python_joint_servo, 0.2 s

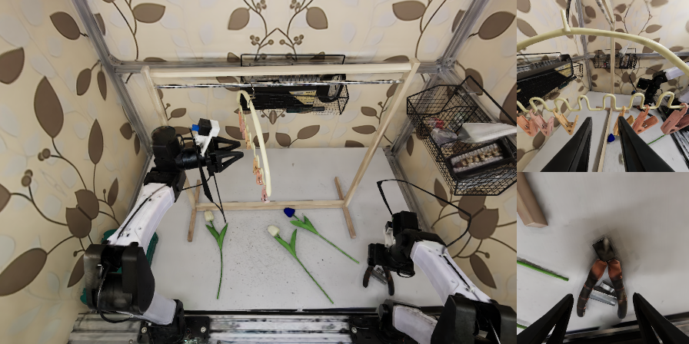R joints -11 65 33 -49 1 4, 182 -342 49, 15 -4 -99, -25 -97 0, 79. L joints -5 86 71 15 70 1, 376 117 380, 26 -96 -1, -96 -26 -1, 37. Camera -125 53 892, 64 1 -77, 0 -100 -1
right.servo_j([-0.186, 1.133, 0.578, -0.859, 0.015, 0.061])
right.gripper.move(0.079)
left.servo_j([-0.085, 1.509, 1.237, 0.259, 1.228, 0.021])
left.gripper.move(0.037)

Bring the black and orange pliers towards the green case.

right.gripper.move(0.078)
left.servo_j([-0.089, 1.512, 1.249, 0.272, 1.239, 0.004])
